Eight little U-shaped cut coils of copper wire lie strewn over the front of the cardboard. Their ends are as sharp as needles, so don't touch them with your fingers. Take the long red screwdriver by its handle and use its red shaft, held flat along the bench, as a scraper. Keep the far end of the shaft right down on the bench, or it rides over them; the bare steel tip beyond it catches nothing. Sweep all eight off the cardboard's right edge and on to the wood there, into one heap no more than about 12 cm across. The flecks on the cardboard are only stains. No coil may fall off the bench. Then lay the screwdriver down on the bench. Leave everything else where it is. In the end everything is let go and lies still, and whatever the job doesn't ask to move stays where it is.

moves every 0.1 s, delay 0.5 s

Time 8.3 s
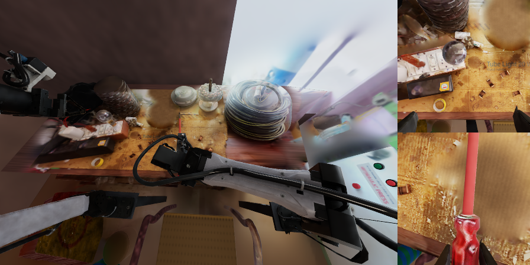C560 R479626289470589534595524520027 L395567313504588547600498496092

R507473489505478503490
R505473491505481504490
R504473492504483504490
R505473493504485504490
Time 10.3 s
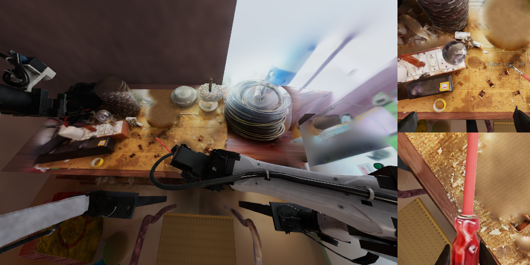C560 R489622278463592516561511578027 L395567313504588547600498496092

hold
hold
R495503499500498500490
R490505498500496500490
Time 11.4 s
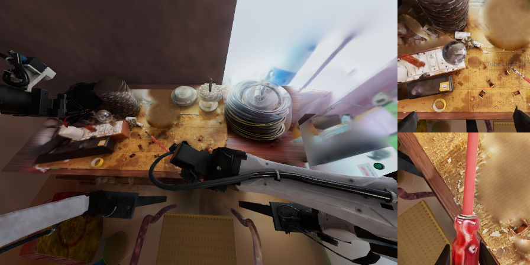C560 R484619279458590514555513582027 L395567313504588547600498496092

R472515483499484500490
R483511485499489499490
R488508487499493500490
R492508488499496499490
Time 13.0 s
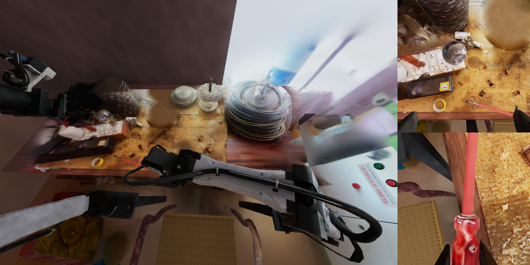C560 R463629273455589499525514596027 L395567313504588547600498496092

R494518503500502499490
R497529502499502496490
R501536500498501494490
R501527500498501494490
R500516500498502495490
R499514503494508497490
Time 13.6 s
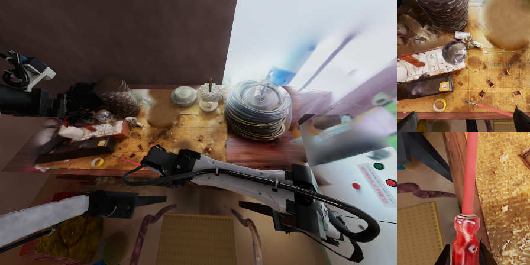C560 R463630274455589499525514596027 L395567313504588547600498496092

R499514506489515498490
R496512510484523500490
R493511514479528501490
R489509520478532503490
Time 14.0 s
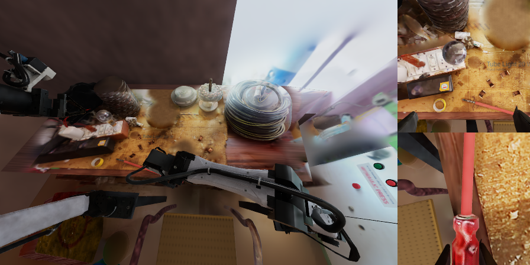C560 R462637274459591497526514596026 L395567313504588547600498496092

R486508524478533505490
R485508526481535506490
R485510529483536506490
R489510523487537505490
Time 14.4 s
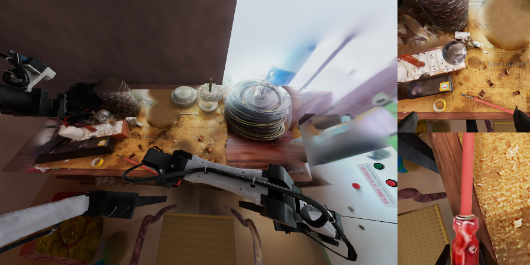C560 R458637274457590494535523591026 L395567313504588547600498496092

R490509514490538505490
R495506511492539504490
R500500500500500500490
R500500500500500500490
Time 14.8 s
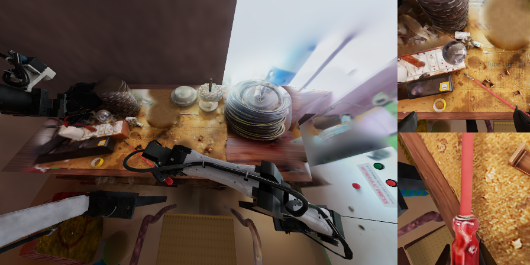C560 R452636278447584490555543571026 L395567313504588547600498496092

R500498499502494500490
R498502501
R498502503
R499501503
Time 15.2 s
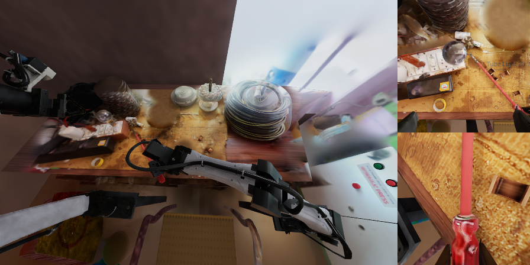C560 R446636282437578498566555552026 L395567313504588547600498496092

R499501504
R499509509500506500490
R500518512498511499490
R503516508497518499490
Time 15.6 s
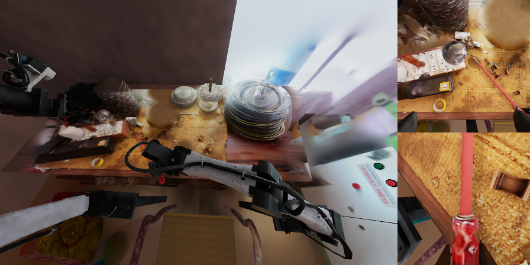C560 R446636281439579496566554553026 L395567313504588547600498496092

R506511503497524500490
R511508503497528498490
R513504503498530496490
R513504504498531496490
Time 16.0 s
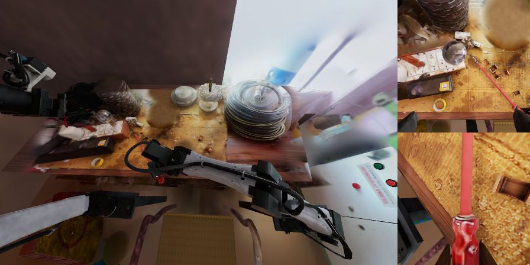C560 R445636282437578497565555553026 L395567313504588547600498496092

R513503505498531497490
R517504506498532497490
R521504506499532496490
R526504506499532495490
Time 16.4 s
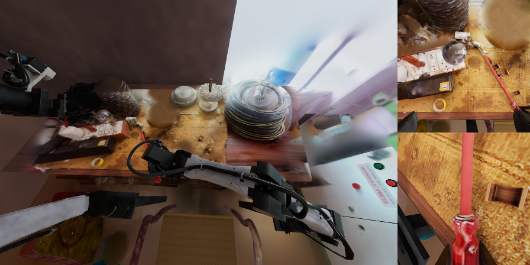C560 R444636284434574509572559536026 L395567313504588547600498496092

R531504507499532495490
R538505505499532493490
R544507503499531492490
R551507499499527490490
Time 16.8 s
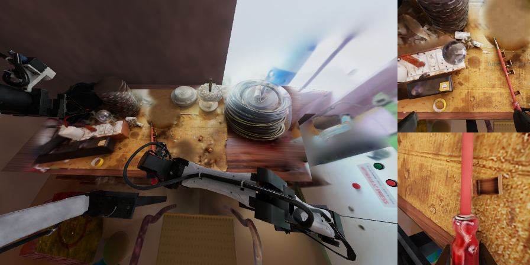C560 R444636284437575522578560519026 L395567313504588547600498496092

R557508495499522489490
R559507492499516489490
R560507489498511489490
R559507486497506488490
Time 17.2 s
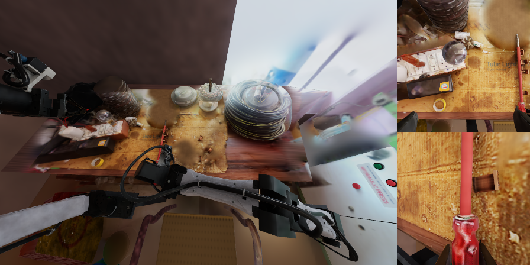C560 R449636284447577536582558498026 L395567313504588547600498496092

R559508483497503488490
R558508482496499488490
R559508481496496488490
R560509483497493488490
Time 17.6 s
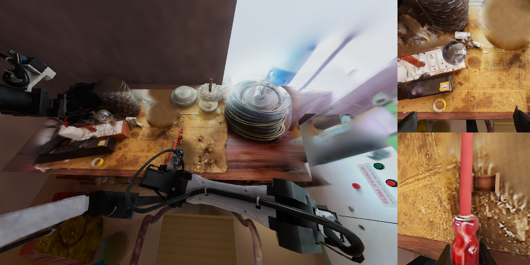C560 R463636282459581542584551482026 L395567313504588547600498496092

R561510486497491487490
R562512488498488487490
R561513490498485487490
R564513493498486488490
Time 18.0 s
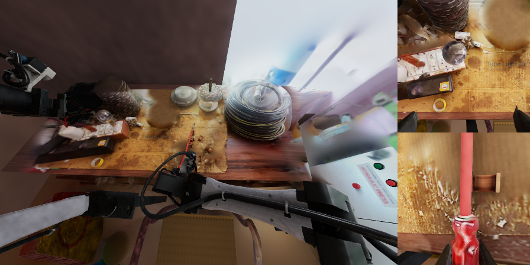C560 R478637278467586540588543480026 L395567313504588547600498496092

R565513494498487488490
R566513495498490489490
R565514496498492489490
R564511497498494491490
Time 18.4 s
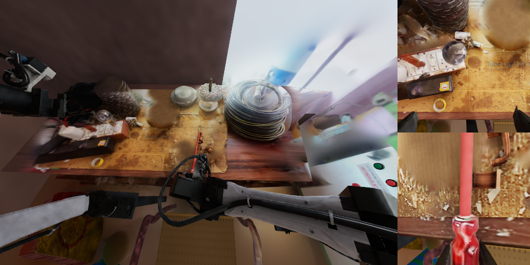C560 R495637272470589534594534492026 L395567313504588547600498496092

R564512497498495491490
R565512496498496491490
R564512496498496491490
R566513495497495490490
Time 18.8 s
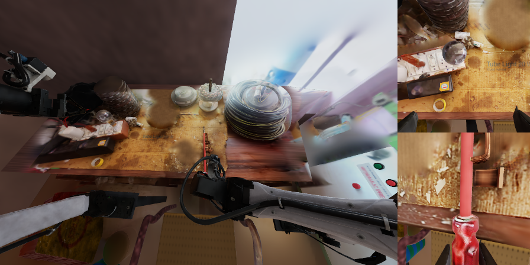C560 R508638271472592529596529502026 L395567313504588547600498496092

R568514494496494490490
R566514493496494490490
R564514492496495489490
R554515492497497490490
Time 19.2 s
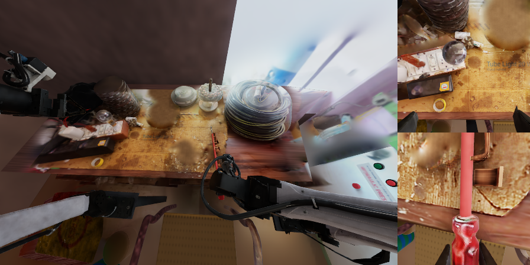C560 R523638270473593526596525508026 L395567313504588547600498496092

R545514493497499491490
R531510495499502492490
R522507497502504493490
R512497500503504495490
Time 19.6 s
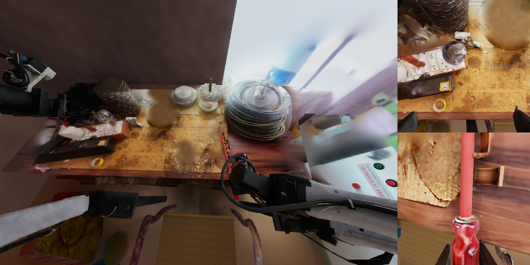C560 R539638271475594522597523513026 L395567313504588547600498496092

R505487503505505497490
R503482499502502498490
R499478496500500501490
R499481498
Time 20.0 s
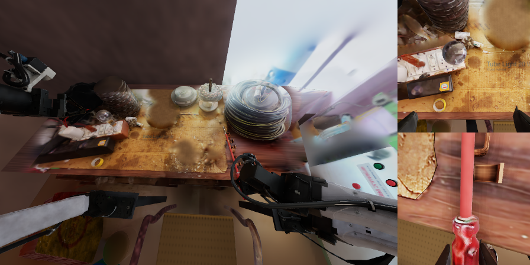C560 R546638270477595521597520516026 L395567313504588547600498496092

R499487499
R500493499
R502495499
R502495499
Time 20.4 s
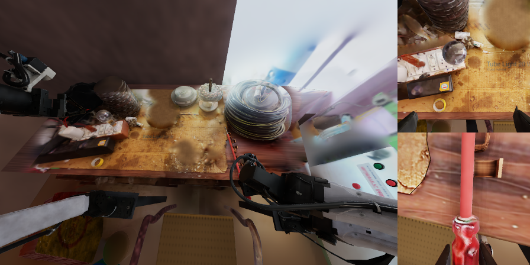C560 R547636269482596520598515515026 L395567313504588547600498496092

R502495500
R502495501
R502497501
R502499501
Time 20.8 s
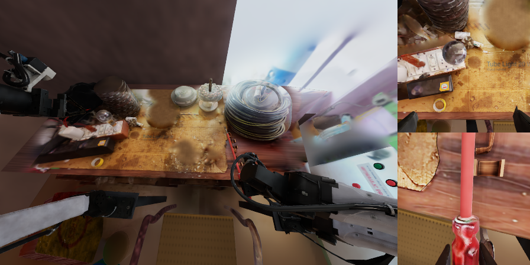C560 R547633269480596519597517516026 L395567312504588547600498496092

R502500502
R502500502
R502500501
hold
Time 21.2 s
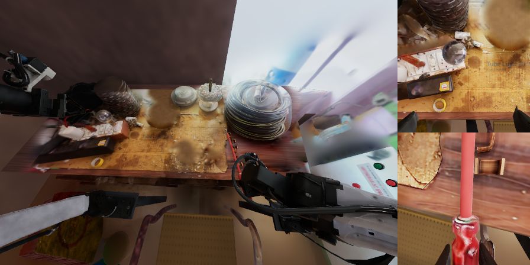C560 R547632268479596519597518516026 L395567312504588547600498496092

hold
hold
hold
R493502503501501499490
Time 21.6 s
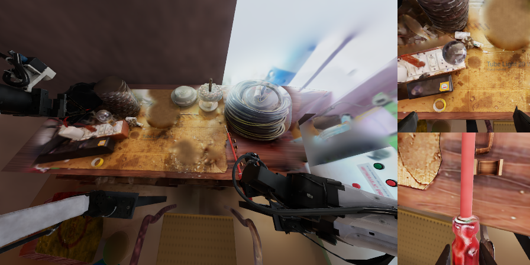C560 R547632268479596520597518516026 L395567312504588547600498496092

R486503506503503499490
R482513506502502499490
R482521505
R494526500496500498490
R504529494492498496490
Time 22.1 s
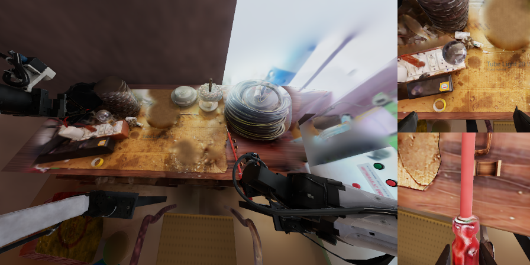C560 R547632269480596521597517515026 L395567312504588547600498496092

R513523492491498496490
R518519491491499496490
R525513493492500498490
R532513491492502498490
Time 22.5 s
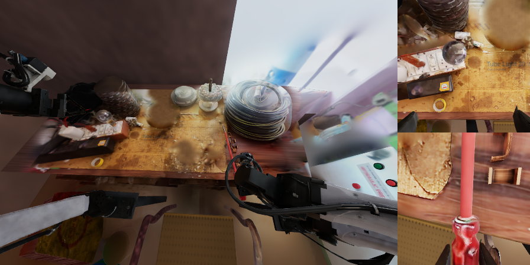C560 R542635270480595523597517514026 L395567312504588547600498496092

R532513490492502497490
R527512490493501497490
R519512491494501497490
R514511493495501497490
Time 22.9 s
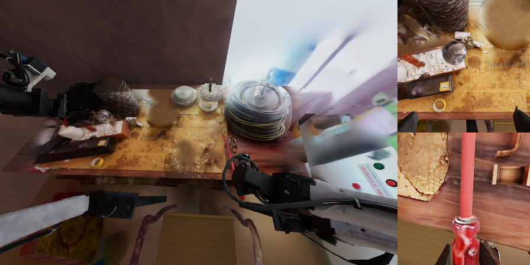C560 R543638270480596520597517515026 L395567312504588547600498496092

R505502497498502498490
R498493501502503499490
R496487502503501498490
R494483502504498498490
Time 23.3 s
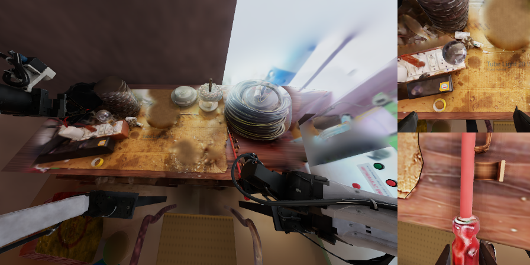C560 R548638270480596519598518512026 L395567312504588547600498496092

R498474505506487497490
R504468507506478495490
R515477503503467495490
R524490500500459496490
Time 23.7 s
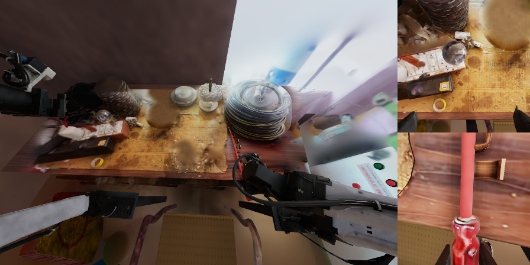C560 R550637269483597519598515511026 L395567312504588547600498496092

R530499498498456496490
R532505495498454496490
R532507493498453498490
R531507493499452499490
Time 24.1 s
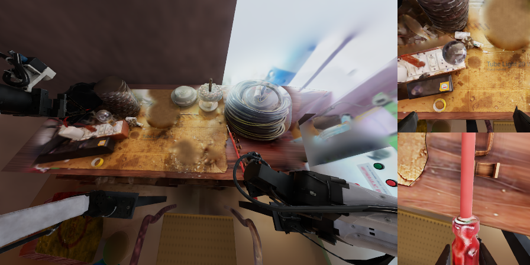C560 R551630269485597520597510523026 L395567312504588547600498496092

R531507492500451501490
R531508491501449503490
R534508489501449504490
R535508489502448505490
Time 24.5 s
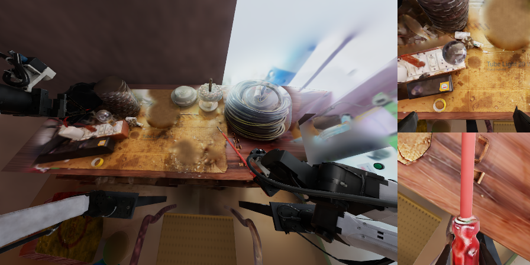C560 R561626272482597516583506555026 L395567312504588547600498496092

R538510487501452505490
R540512486501455506490
R536509491501468502490
R530507497501479499490
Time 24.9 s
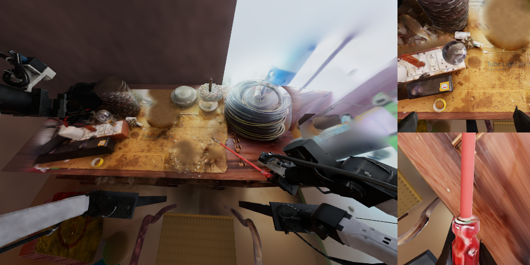C560 R574626273480597510557503582026 L395567312504588547600498496092

R515505498500487500490
R506504497499492501490
R499502497498495503490
R497502497498497504490
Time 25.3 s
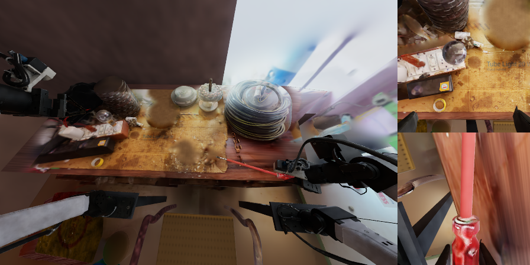C560 R591628272479598503526502597026 L395567312504588547600498496092

R497502498498499504490
R497502498498499504490
R496501498498500504490
R495500499499500504490
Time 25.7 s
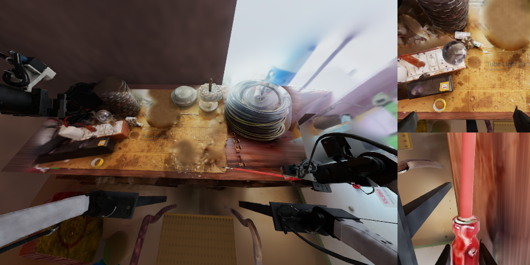C560 R597629272481598503513500599026 L395567312504588547600498496092

R496500500500500503490
R497500500
hold
hold
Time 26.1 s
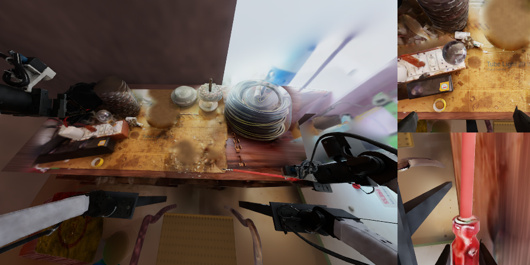C560 R597629271481598501512501599026 L395567312504588547600498496092

hold
hold
hold
R500508495498501500490
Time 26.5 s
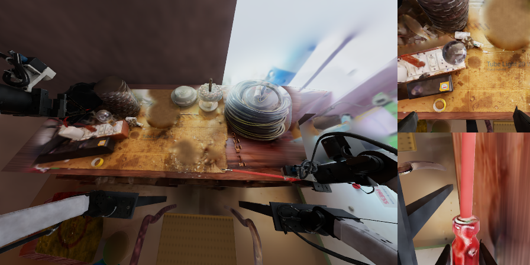C560 R596629271478598501511502599026 L395567312504588547600498496092

R500515491496501500490
R499524489496501500490
R498527493497500501490
R500523494497500498490
R501519493497501496490
R503509501500502494490
R504502508501502493490
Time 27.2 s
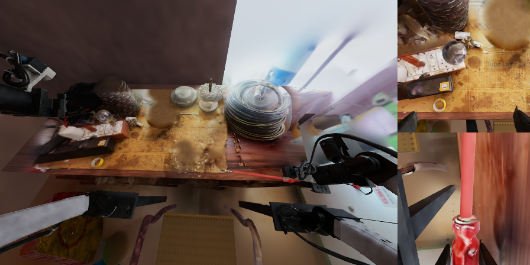C560 R596631270478598499511504599026 L395567312504588547600498496092

R505499517502503493490
R506497526503504493490
R507497532504506493490
R507497532504506493490
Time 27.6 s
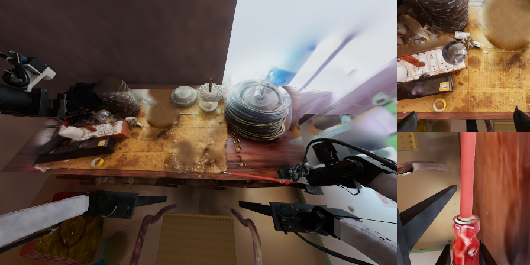C560 R596637269478598498512505599026 L395567312504588547600498496092

R506498531504506494490
R506498531504506494490
R507497532504506494490
R506497532504506494490
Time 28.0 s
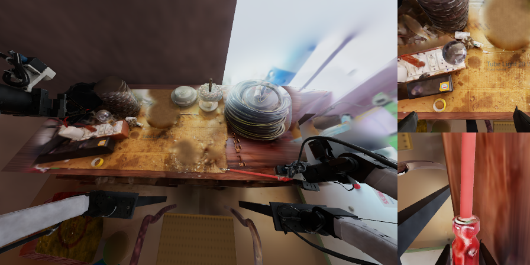C560 R596638273480598499514504599026 L395567312504588547600498496092

R506497533504506494490
R505497532504506494490
R505497531504506494490
R505497530505506495490
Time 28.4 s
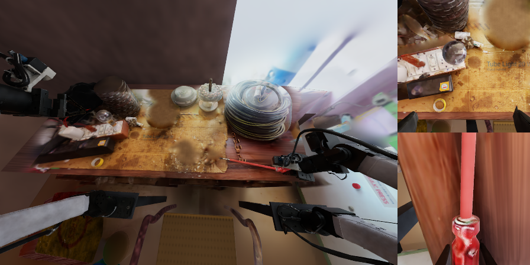C560 R597638282483598503520501598026 L395567312504588547600498496092

R504497524504504495490
R503496519503503495490
R501499508501501498490
R499502500500500501490
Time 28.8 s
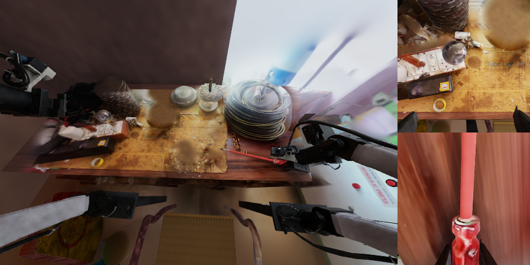C560 R597638291485599506525498597026 L395567312504588547600498496092

R499504490498500503490
R497506481495499505490
R498507477494499505490
R497506476495499505490
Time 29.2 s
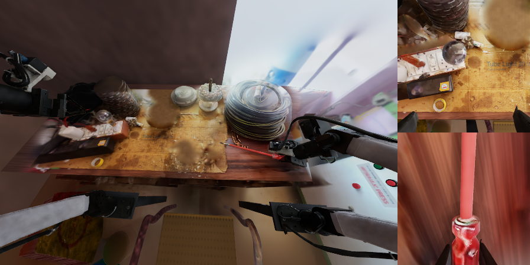C560 R598638296486599508528496596026 L395567312504588547600498496092

R497504482496499504490
R497502490498499504490
R497502494498499503490
R497502494498499502490
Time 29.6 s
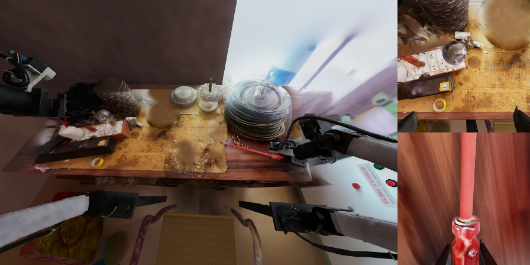C560 R597638295483598507528498596026 L395567312504588547600498496092

R497502494
R498502494
R497502494
R498502494
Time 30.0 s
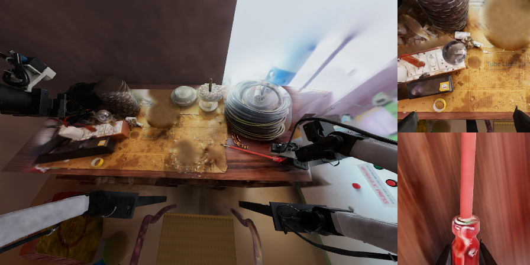C560 R597638293480598506528500596026 L395567312504588547600498496092

R498502495
R498502495
R498502495
R498502496
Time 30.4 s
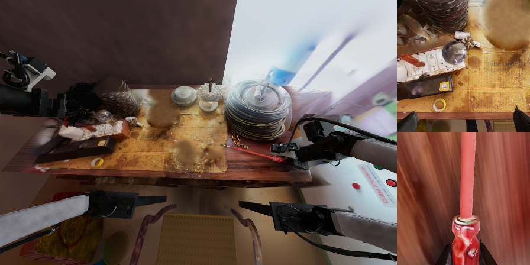C560 R597638293480598506527500596026 L395567312504588547600498496092

R499502497
R499502497
R499502497
R499502498
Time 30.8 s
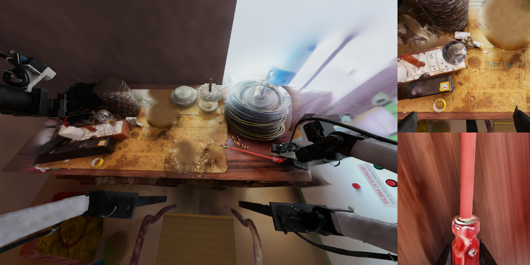C560 R597638292479598505526501597026 L395567312504588547600498496092

hold
hold
hold
hold
hold
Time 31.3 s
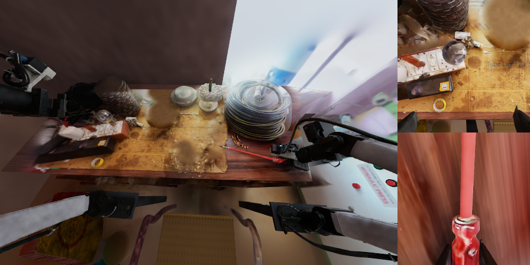C560 R597638292479598505526501596026 L395567312504588547600498496092

R500501499500500500535
R500501499500500500535
R501500501500500499527
R504496508502500498500
R504496509503499498500
R504496508503499498500
R504496508503499498500
R505491507502499498500
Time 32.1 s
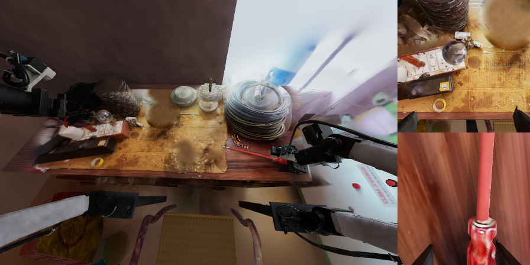C560 R596639289477597502527504596059 L395567312504588547600498496092

R505488505
R507478502
R509469500
R512459501504500498500
